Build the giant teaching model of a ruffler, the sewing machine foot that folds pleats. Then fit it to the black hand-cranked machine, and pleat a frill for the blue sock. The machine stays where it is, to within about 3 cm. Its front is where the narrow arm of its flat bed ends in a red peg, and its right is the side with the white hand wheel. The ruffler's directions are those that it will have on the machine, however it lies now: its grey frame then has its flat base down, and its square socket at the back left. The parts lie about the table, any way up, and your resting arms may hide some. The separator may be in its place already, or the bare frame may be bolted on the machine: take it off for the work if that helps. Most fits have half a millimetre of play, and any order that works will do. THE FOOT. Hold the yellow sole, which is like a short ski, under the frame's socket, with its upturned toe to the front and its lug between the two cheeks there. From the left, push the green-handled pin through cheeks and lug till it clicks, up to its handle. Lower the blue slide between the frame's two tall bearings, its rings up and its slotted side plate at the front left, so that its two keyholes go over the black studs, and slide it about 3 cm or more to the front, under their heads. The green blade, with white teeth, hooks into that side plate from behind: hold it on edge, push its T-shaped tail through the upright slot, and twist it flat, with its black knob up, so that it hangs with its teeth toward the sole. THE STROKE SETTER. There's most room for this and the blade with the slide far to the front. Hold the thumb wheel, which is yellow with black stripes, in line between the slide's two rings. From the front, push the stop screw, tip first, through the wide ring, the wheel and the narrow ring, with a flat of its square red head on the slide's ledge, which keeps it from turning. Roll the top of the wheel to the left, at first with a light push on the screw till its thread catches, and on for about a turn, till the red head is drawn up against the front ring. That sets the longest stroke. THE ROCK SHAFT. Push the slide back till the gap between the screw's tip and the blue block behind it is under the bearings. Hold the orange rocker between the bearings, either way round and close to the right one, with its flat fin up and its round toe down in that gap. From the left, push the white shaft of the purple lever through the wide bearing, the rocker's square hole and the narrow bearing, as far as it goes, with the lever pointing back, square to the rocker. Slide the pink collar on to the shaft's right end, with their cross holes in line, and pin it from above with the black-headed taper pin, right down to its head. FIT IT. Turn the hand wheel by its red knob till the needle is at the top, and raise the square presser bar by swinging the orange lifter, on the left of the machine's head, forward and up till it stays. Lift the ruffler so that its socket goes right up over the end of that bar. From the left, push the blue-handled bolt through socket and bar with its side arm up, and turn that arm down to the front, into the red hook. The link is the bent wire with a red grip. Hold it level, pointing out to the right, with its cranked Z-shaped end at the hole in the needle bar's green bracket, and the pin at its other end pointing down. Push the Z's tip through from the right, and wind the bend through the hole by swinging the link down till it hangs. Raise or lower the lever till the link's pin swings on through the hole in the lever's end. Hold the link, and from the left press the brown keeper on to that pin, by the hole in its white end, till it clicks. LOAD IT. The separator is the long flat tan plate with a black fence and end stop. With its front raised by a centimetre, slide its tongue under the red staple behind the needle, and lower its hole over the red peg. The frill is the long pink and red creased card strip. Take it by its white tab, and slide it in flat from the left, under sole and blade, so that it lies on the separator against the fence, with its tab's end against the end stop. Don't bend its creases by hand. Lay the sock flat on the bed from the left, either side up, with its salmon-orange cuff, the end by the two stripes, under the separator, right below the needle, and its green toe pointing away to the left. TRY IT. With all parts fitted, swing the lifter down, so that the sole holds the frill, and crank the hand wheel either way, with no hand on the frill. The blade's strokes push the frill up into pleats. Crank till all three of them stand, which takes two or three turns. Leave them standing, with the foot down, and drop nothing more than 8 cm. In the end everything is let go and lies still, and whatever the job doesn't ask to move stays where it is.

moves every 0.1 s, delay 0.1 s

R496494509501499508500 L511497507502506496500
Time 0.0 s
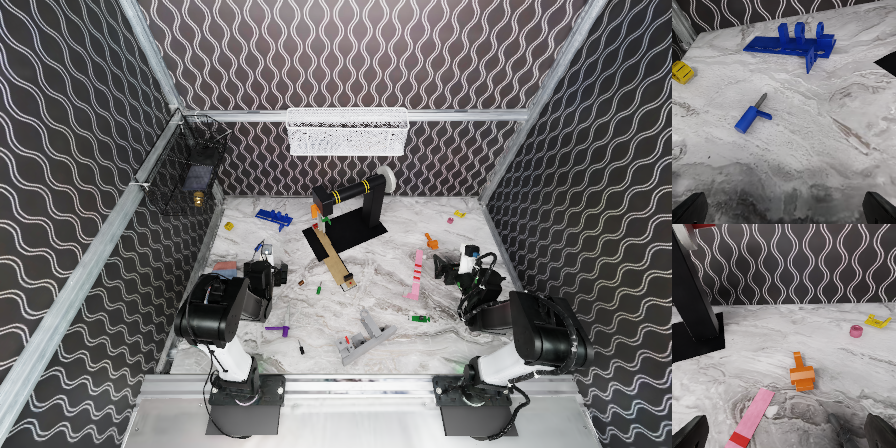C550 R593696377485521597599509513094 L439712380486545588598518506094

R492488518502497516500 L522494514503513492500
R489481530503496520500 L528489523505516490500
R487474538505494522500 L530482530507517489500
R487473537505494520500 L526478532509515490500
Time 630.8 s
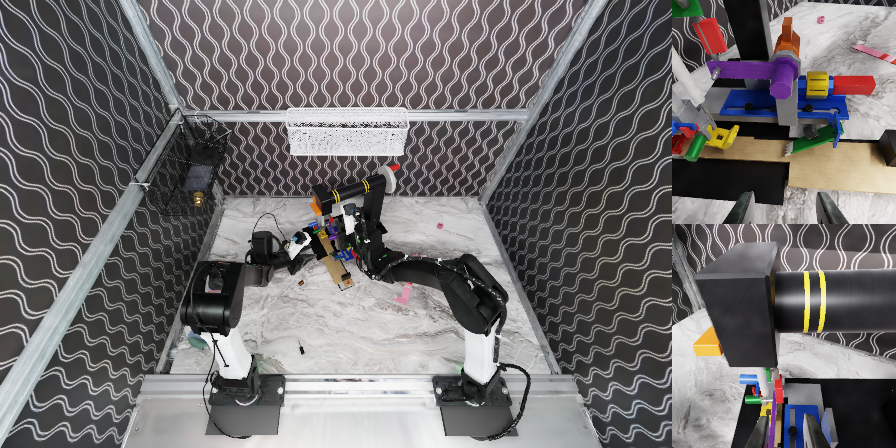C550 R502679400455524586589503545021 L479701383578538550551508415038

R489520504498500495500 L472510484502490498500
R491522506497500495500 L475505484504489499500
R493521508497501495500 L475503481505489498500
R493519510498501496500 L473507474504488498500
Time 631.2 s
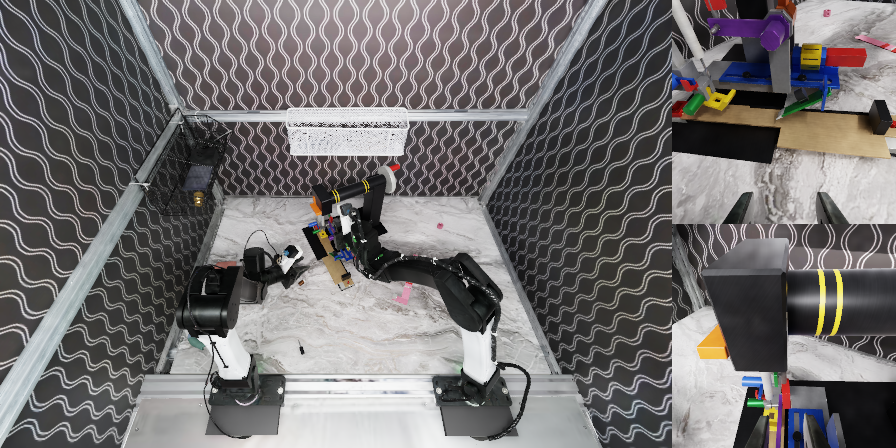C550 R500679401455523586589502546021 L473707374575535556558507419038

R494520509497501496500 L475505480503489499500
R496521508497501496500 L480503486501491500500
R496521508497501496500 L484502490500492500500
R497520508497501496500 L486505490498493500500
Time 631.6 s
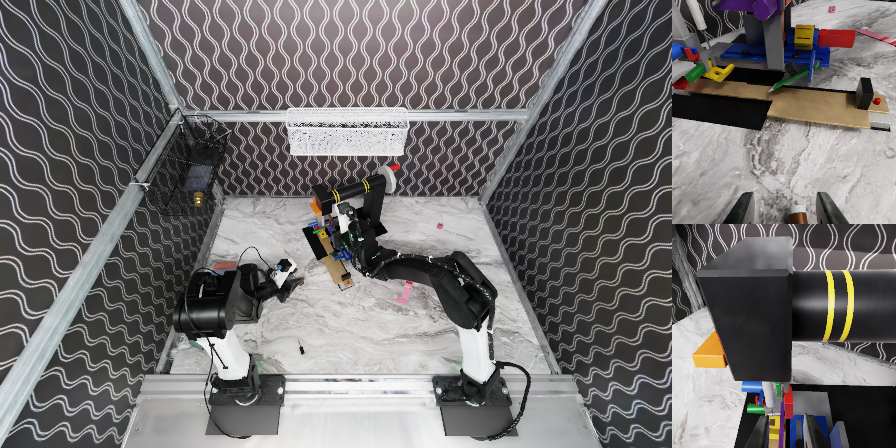C550 R498680402455523586589501546021 L468711366571534561563506423038

R497520507497501496500 L487508490496493500500
R497519506497501496500 L487508491496494501500
R497519506497501496500 L487508492496494501500
R497519506497501496500 L487508493496494501500
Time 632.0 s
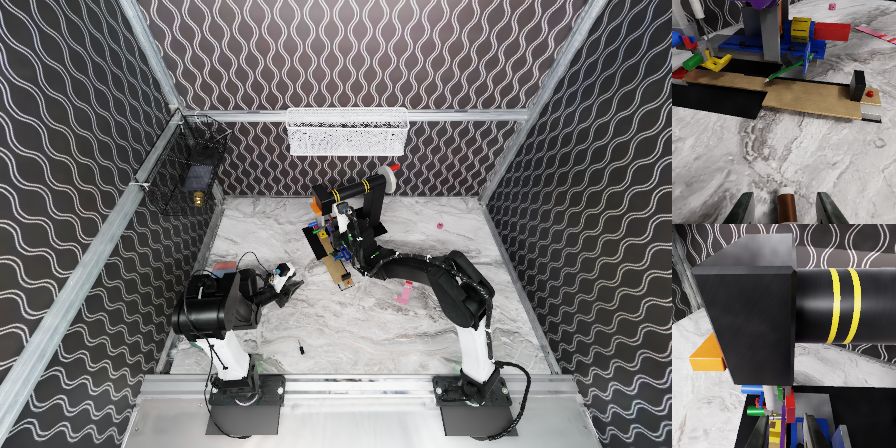C550 R497681403455523586589501546021 L468712363571535562565504424038

R498520506497501496500 L488509492496494501500
R498521506497501496500 L489509492496494501500
R498520505497501496500 L489508493496494501500
R498519505497501496500 L489506496497495501500
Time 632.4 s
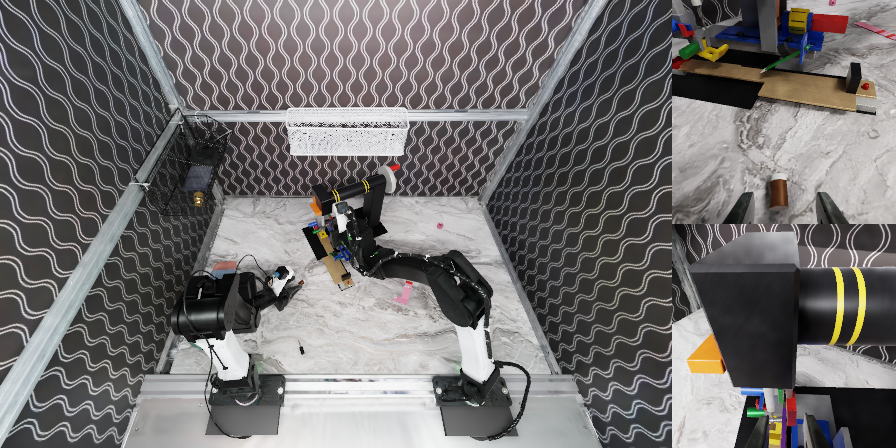C550 R497681404455523586589501546021 L467714361570536561565502424038

R498517504497501497500 L489505499497495501500
R498517505497501497500 L489504499498495501500
R499518504497501497500 L490504499498495501500
R499517503497501497500 L490504499498495501500
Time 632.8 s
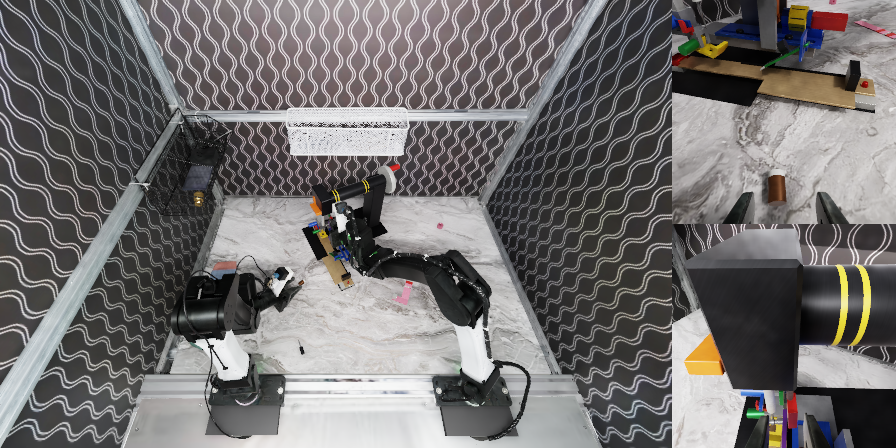C550 R496682404455523586589501546021 L467714360570536562566501425038

R501512501498501497500 L492504499498496501500
R501505501 L494502500498497501500
L496502500499497501500
R499497501 L497503500
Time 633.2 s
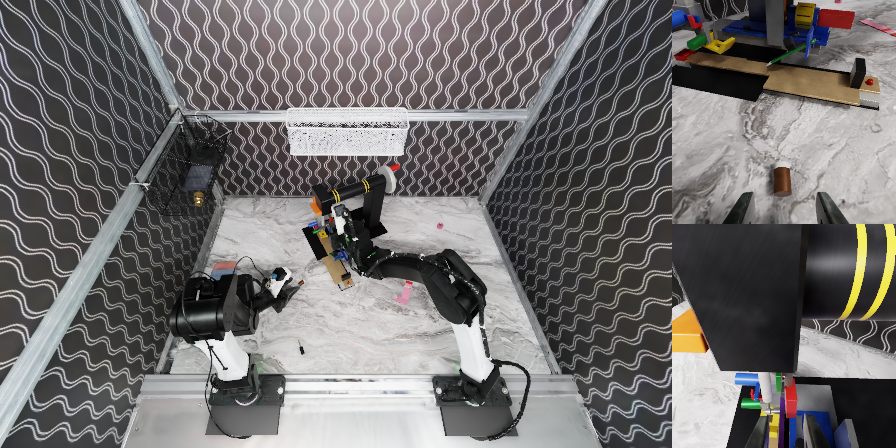C550 R497686405457527586589499545021 L465714360568537563568501426038

R499498500 L498504499
L499502501
hold
hold
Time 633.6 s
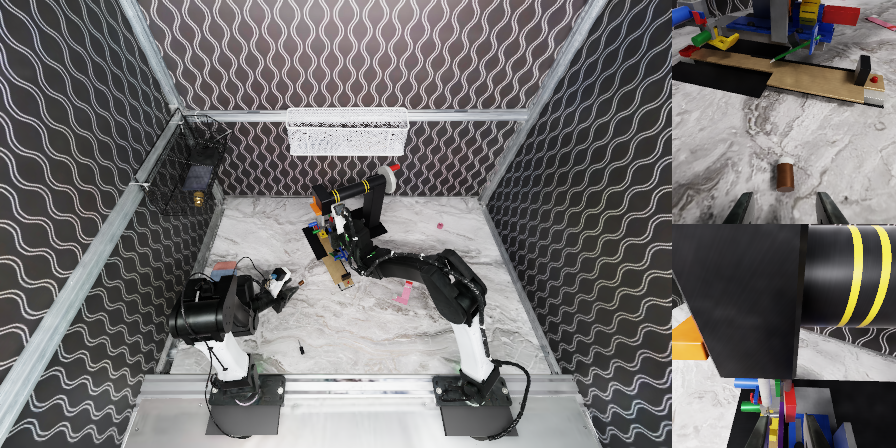C550 R497686405457526586589499545021 L464715360567538564569501427038

hold
hold
R499502504 L501498507503499500500
R497503508 L502495514507497500500
R495504510 L505501515505497500500
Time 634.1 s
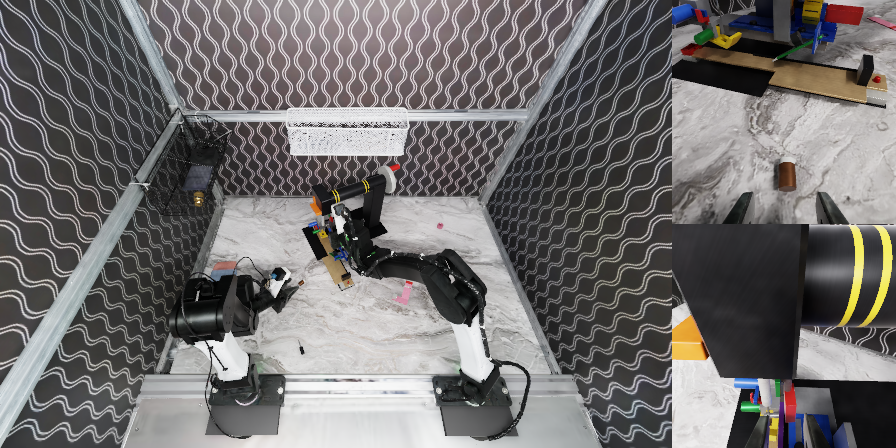C550 R496686405457526586589499545021 L464715360566538565570501429038

R496504509 L508504513504499500500
R497504508 L509504511503500500500
R499503506 L506500510504500500500
R498502506 L505499510504500500500
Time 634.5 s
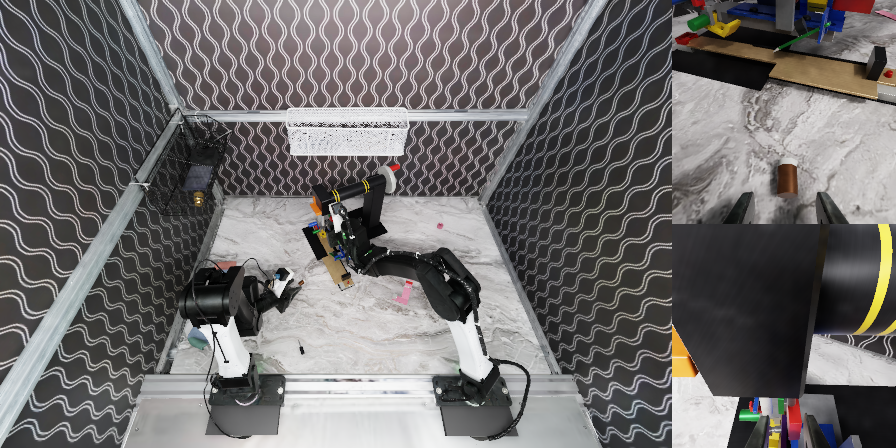C550 R495687408457526587589499545021 L466719362565539565571499429038

R499503506499499500500 L505499509504500500500
R498503508 L506500509504500501500
R499504507 L506500508503501501500
R501503506 L506500507503501500500
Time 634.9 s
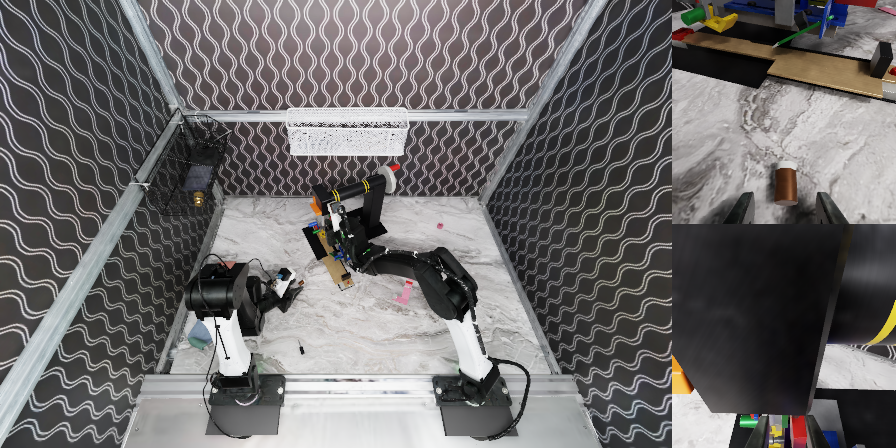C550 R494687409457526586589499545021 L467721363565539565571499430038

R502503504 L505501507502501500500
R503503503 L505502505
R503503503 L504499504
R503503503 L503497505503501500500
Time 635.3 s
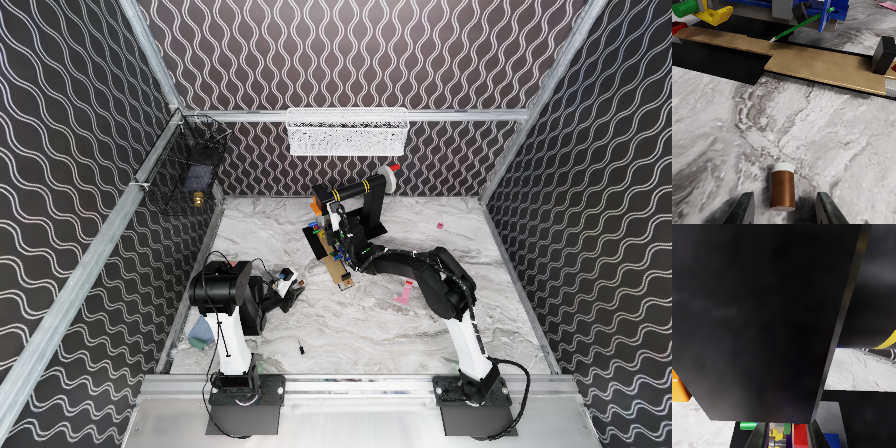C550 R493688410456526586589499545021 L468723363565540564571499429038

R503503503 L503497505503501500500
R503502503 L502497504503501500500
R503502503 L502496504503501500500
R503502503 L502497504503501500500
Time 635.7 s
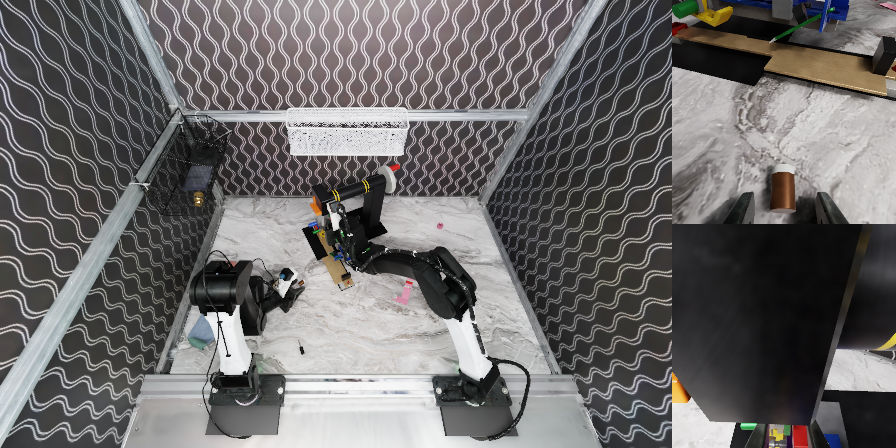C550 R493688410456526586589499546020 L468723363565540565571499429038

R503502503 L502497504
R503502502 L502498502
R503502502 L502498501
R503502502
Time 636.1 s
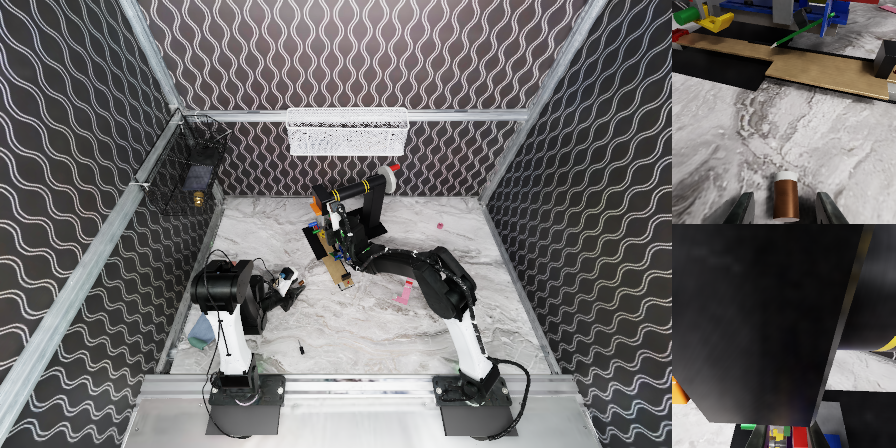C550 R493688410456526586589500546020 L469722364565538565570500429038

R502502502
R502502502
R502502502
R502502502
R502502502
R502502502
R502502502
R502502502499500499493 L500500500500500500462
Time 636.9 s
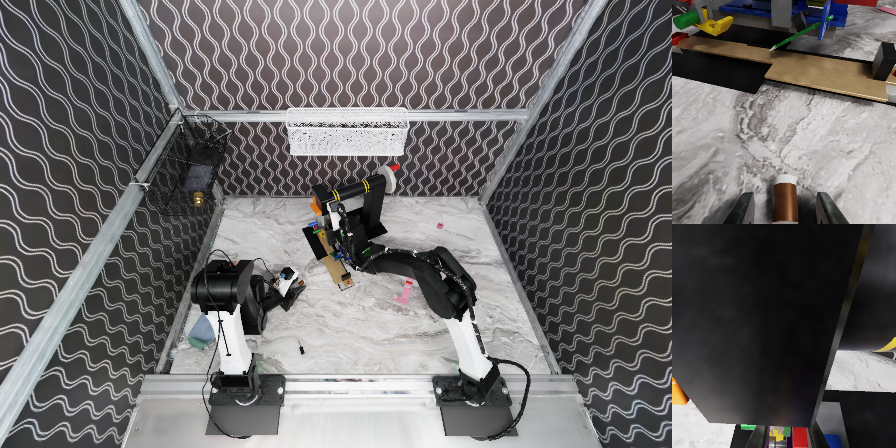C550 R493688410456526586589500546020 L469722364566538565570501429038

R502502502499500499493 L500500500500500500462
R501502501 L500500500499500500484
L500500500500500500489
L500500500500500500489
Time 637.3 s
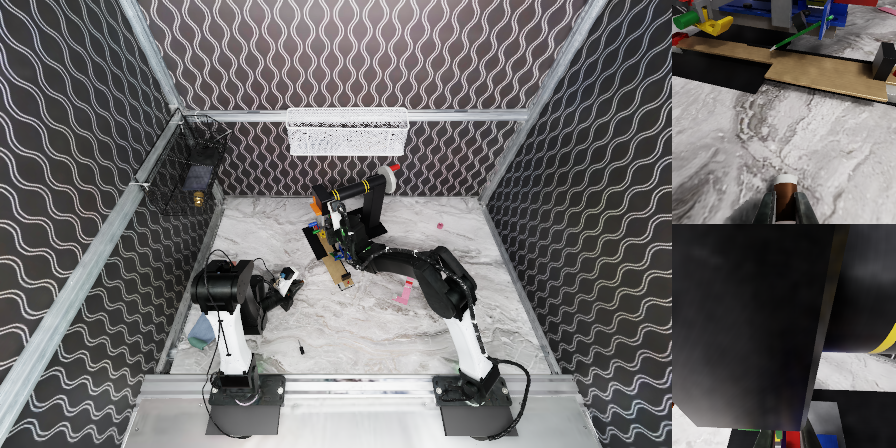C550 R493688410456527586589500546013 L469722364566538565570501429013

L500500500499500500489
hold
hold
hold
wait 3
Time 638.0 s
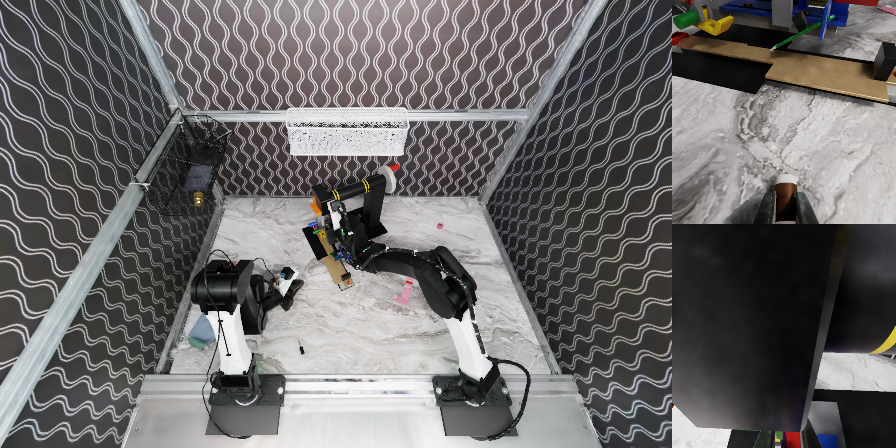C550 R493688410456527586589499546013 L469722365566538565570501429013

hold
hold
hold
hold
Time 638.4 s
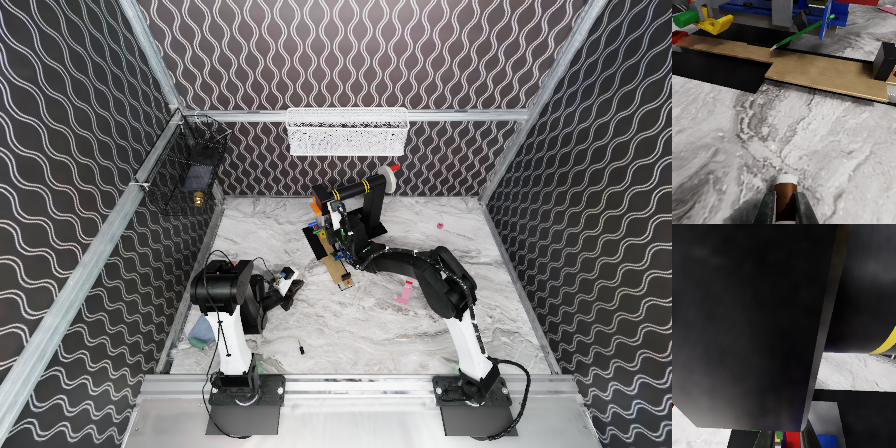C550 R493688410456527586589499546013 L469722364566539565570500429013

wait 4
R500501499500500500495 L500504494494501501490
R500501500500500500495 L501507489488502501490
R500501499500500500490 L502495499494505504490
R500501499500501501491 L504484511503508506490
R500501499500501501492 L504481516508509506490
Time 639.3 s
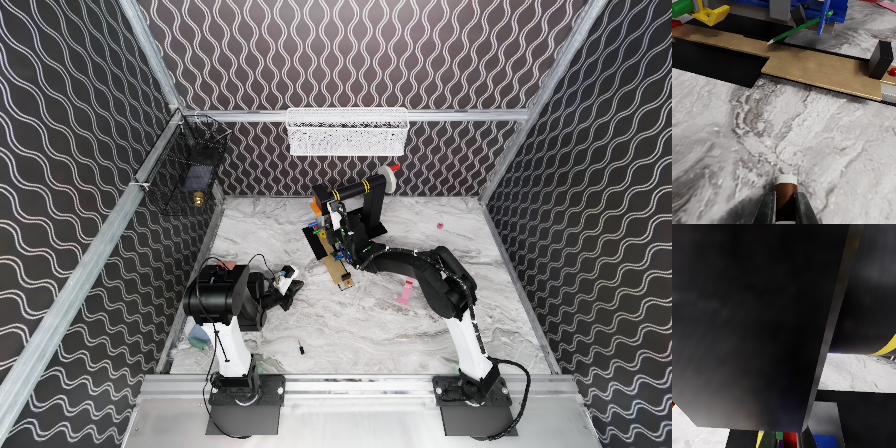C550 R493688410456527585589498546010 L469720364566543562570498428013

R500501499500501501492 L506482521509511507490
R500501499500501501492 L507484524509512508490
L507481530511513508490
L508477532513514508490
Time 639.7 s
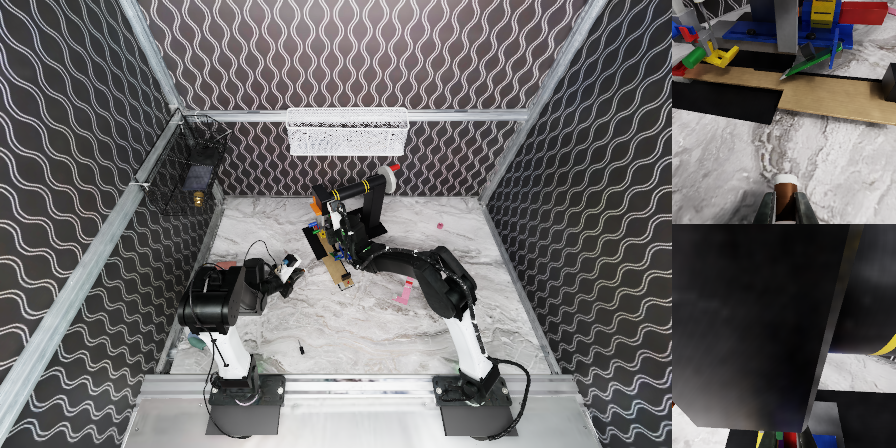C550 R493688410456527585589498546010 L470714373567542561564509423013

L509477531513515508490
L509481528511514508490
L509482526510514508490
L509484524509514508490
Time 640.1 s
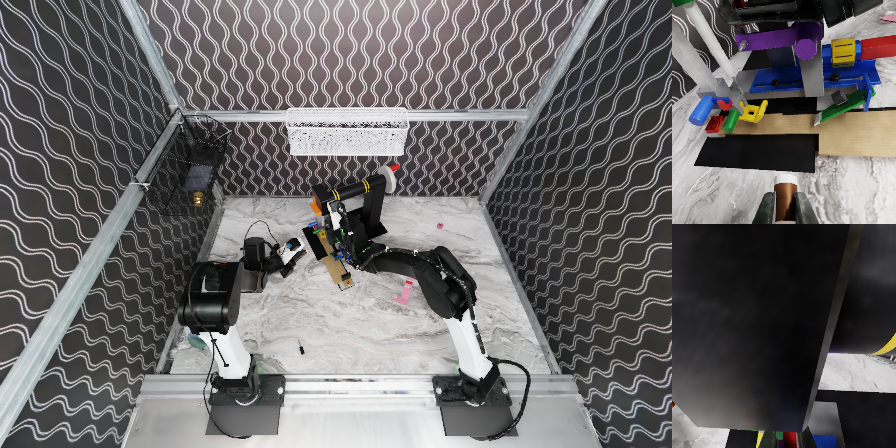C550 R493688410456527586589498546009 L471703386571538560554526420013

L508487521508513507490
L507483521509510505490
L505482520509507503490
L505486516507506501490
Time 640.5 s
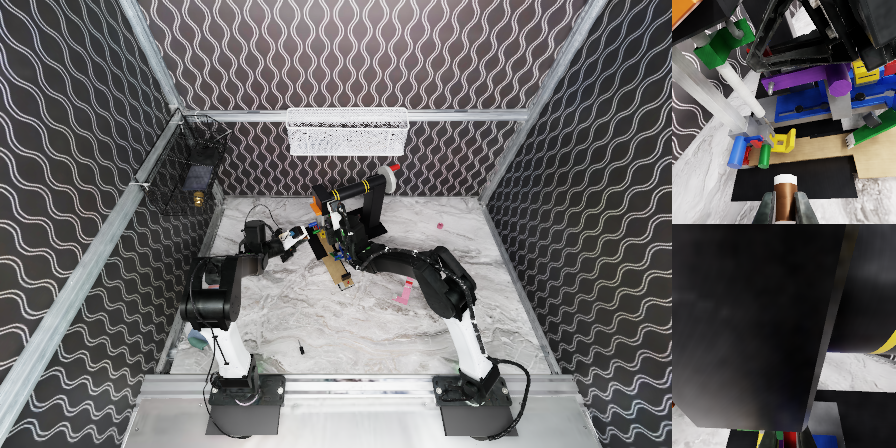C550 R493688410456527586589499546009 L472696395573537558544538419013

L506492513504504500490
L507500509502502500490
L512504507
L515504509
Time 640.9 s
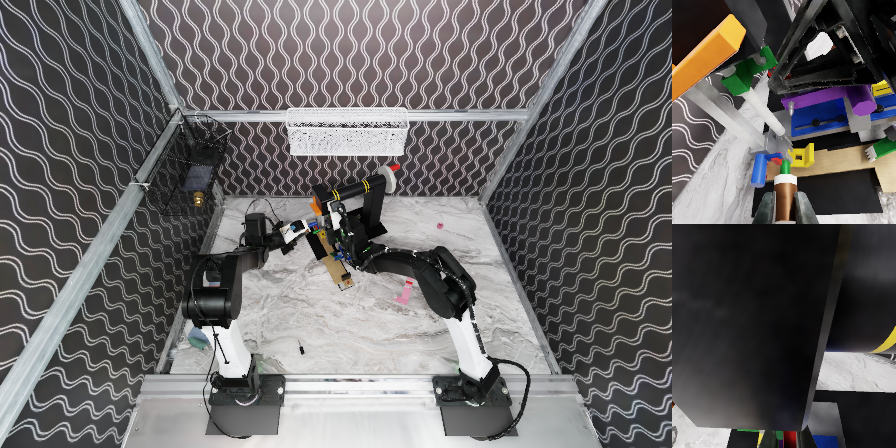C550 R493688410456526586589499546009 L474692398574535557542542420013

L515502512
L513500515
L508499513
L507499513
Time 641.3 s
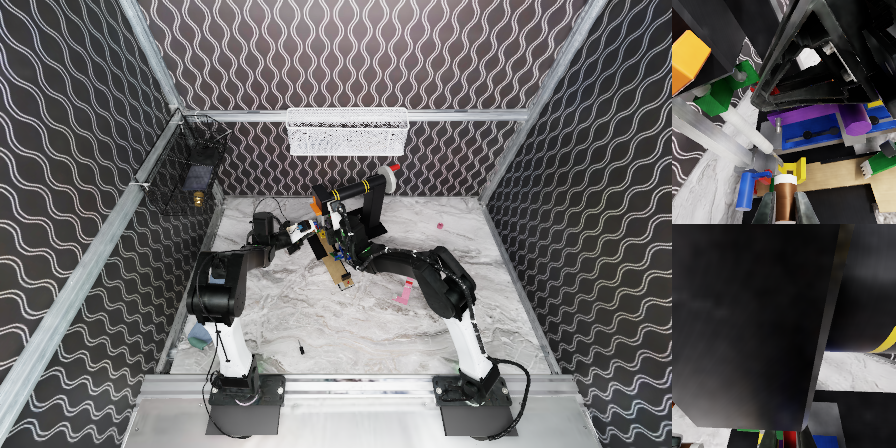C550 R493688410456526586589499546009 L479693399575536555540542419013

L506499512
L507499513
L506499512
L507498512502500499490
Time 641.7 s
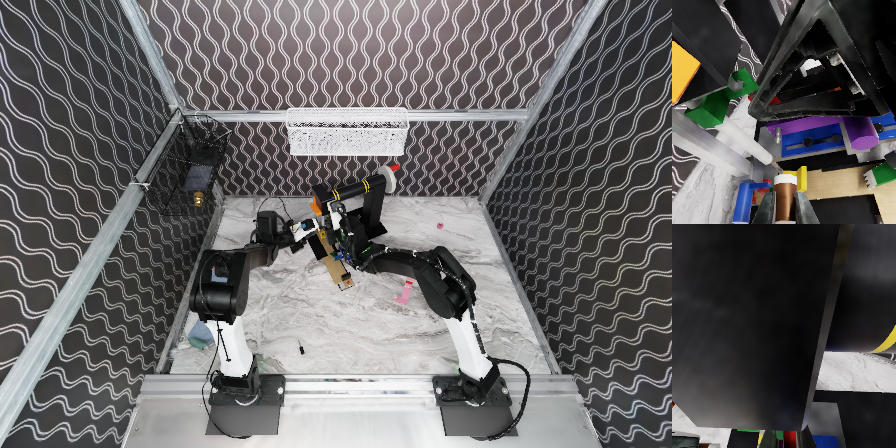C550 R493688410456526586589499546009 L481693400575536555540541418013

L507498511
L506498510
L503500508
L501500508
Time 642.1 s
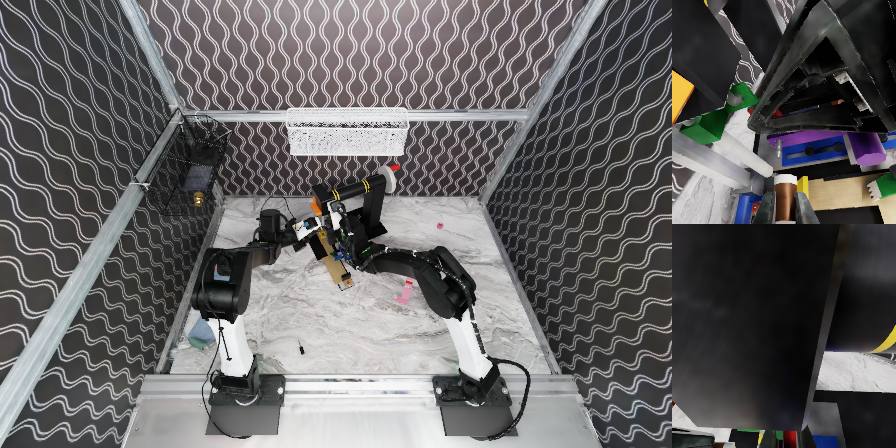C550 R493688410456526586589499546009 L483693401576536555540541418013

L500500508
L500499508
L500499508
L500499506
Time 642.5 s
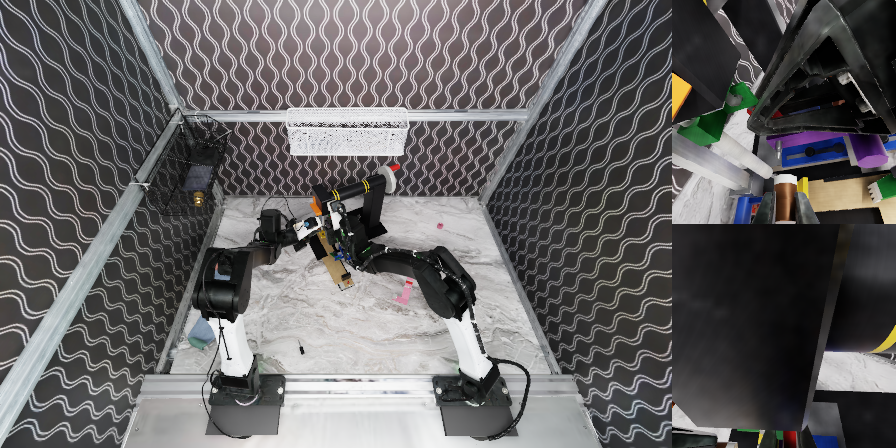C550 R493688410456526586589499546009 L484693402575536555540541418013

L500499504
L500498502
L500498502
hold
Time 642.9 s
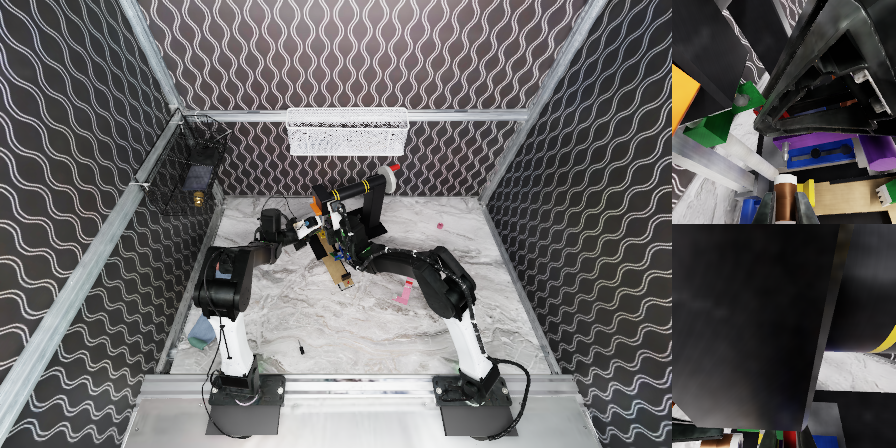C550 R493688410456526586589499546009 L484693403575535556541542419013

hold
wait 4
L500503499497499500490
L500506499494497500490
L502506499491496500490
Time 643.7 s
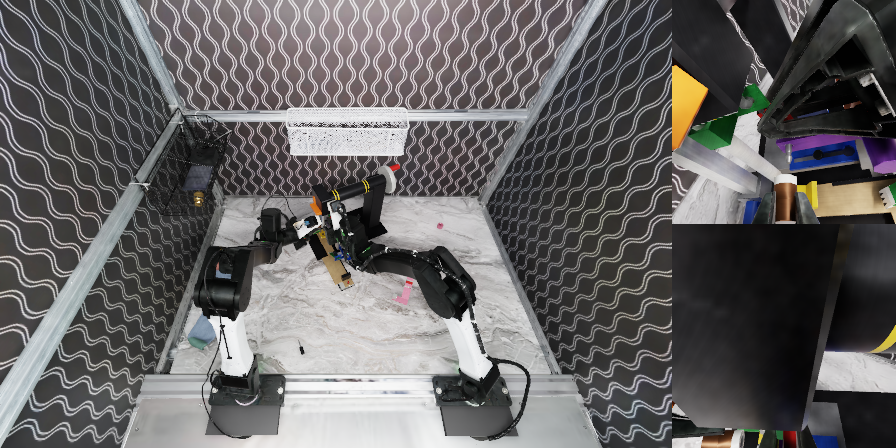C550 R493688410456526586589499546009 L484693404575535556541542419013

L504505499490496500490
L505501499492497500490
L504498498495499500490
L502498498497499500490
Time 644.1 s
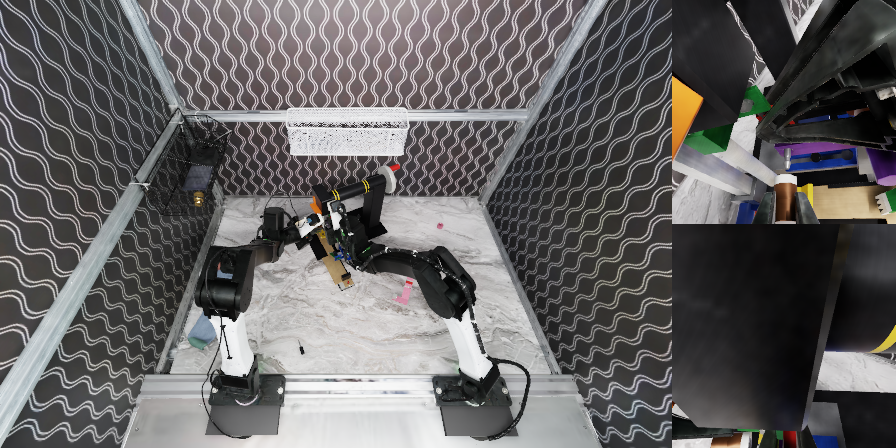C550 R493688410456526586589499546009 L485693404574537556543538418013

L501498498
L500498498
L500498498
L500498498
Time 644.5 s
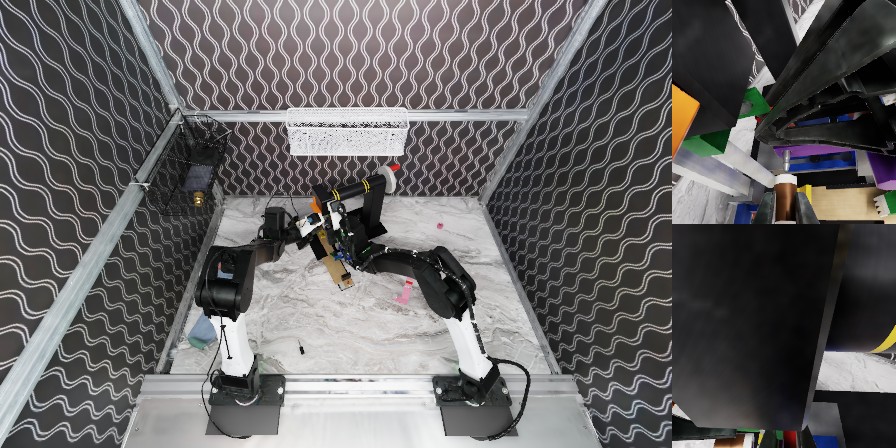C550 R493688410456526586589499546009 L485694404573538556544536418013

L500498497
L500497498
L500497498
L500496499
L501495499
